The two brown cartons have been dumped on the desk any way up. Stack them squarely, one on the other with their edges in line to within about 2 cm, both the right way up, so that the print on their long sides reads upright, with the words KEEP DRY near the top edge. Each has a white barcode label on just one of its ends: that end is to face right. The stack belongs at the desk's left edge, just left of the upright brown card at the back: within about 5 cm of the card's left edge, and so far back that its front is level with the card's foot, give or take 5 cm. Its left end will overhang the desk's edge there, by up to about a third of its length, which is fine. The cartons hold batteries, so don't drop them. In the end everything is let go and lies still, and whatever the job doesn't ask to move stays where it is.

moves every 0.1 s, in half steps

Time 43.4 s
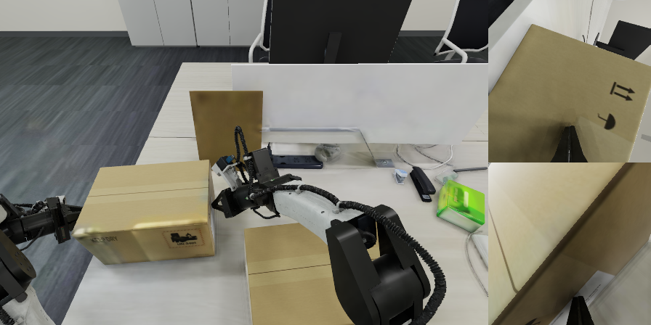C545 R474643356422559521555547569000 L395642354572534560507410543000

R495454525518500514500 L603476530493524481500
R509456533518504512500 L614476535495526478500
R515458538517506510500 L620476538494528475500
R515458534517506510500 L619476540494526473500
R512458531517504510500 L619478540494526471500
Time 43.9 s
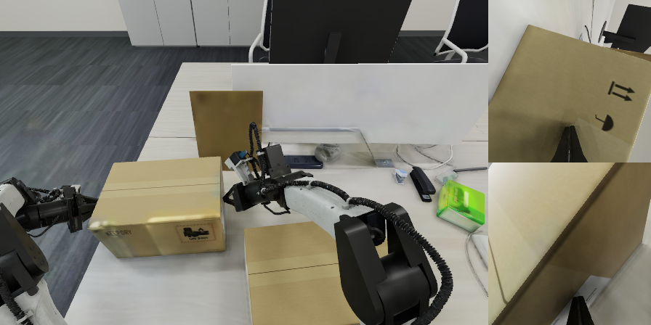C545 R482643362424559527559547565000 L403641360576537553516410540000

R512458529517504510500 L618478536492526469500
R512460527517504510500 L620480536492526469500
R512460527517504508500 L622480536492526469500
R514460526517504508500 L626480533492526469500
R514460526517504508500 L625480531492526469500
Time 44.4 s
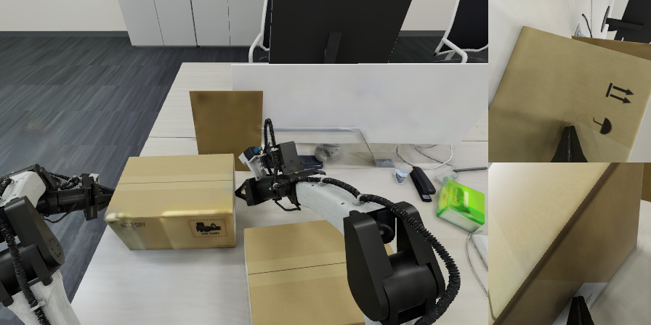C545 R490643366426559532564547561000 L412641367581538546522409536000

R513460524515504508500 L627478531494526471500
R513460524515504508500 L629478529496526472500
R513460524515502508500 L631478528498526472500
R513460524515502508500 L631478528502528473500
R512460527515502508500 L632478532507528475500
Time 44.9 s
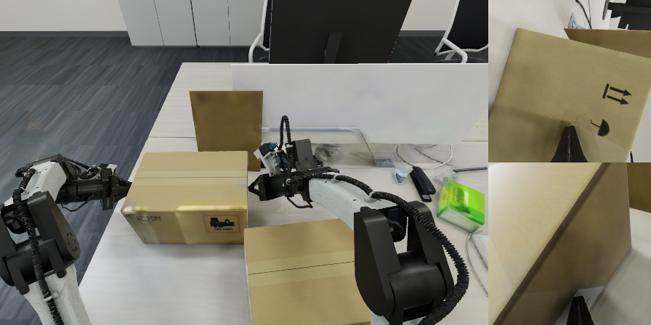C545 R500643371428559538568547556000 L421640372584538539527409530000

R506460525515500508500 L627478529511528476500
R501460524517500508500 L625478525513526478500
R495460523517498508500 L620480524515526478500
R491460523517498508500 L616480522515526478500
R487460522517496508500 L614478519513524478500
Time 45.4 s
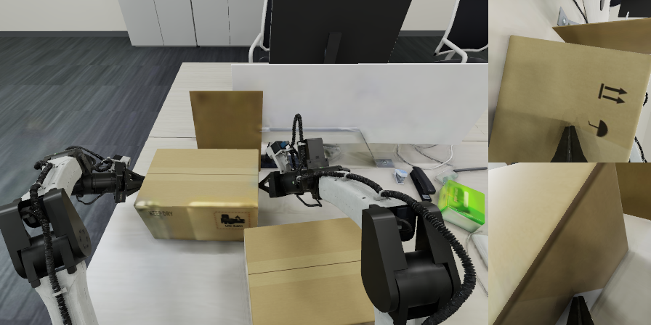C545 R507643373431559542571548552000 L428640377585538536532408521000

R485460522517496508500 L611480517511524476500
R478460519517494508500 L607480511509522477500
R474460518517494508500 L604480508505522475500
R489466526516500502500 L581484505503518477500
R509472533516506498500 L561488504501514480500
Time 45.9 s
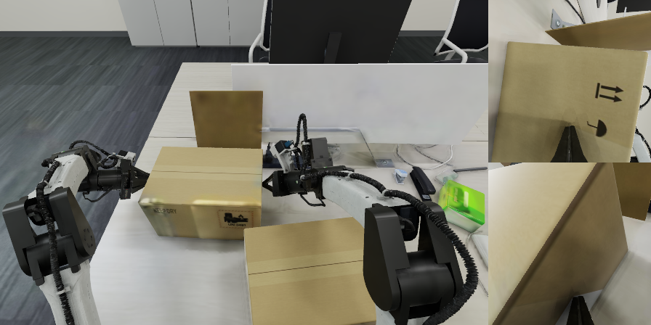C545 R509643374431559543572548550000 L431640379586537536535407514000

R516476530513510494500 L522494499502504484500
R528482526511512492500 L483500496500496488500
R554482525511518492500 L455500496500490488500
R584482523511524492500 L429498496500484488500
R575482520511522492500 L441498496500488488500
R551478515513516492500 L470498500500494488500
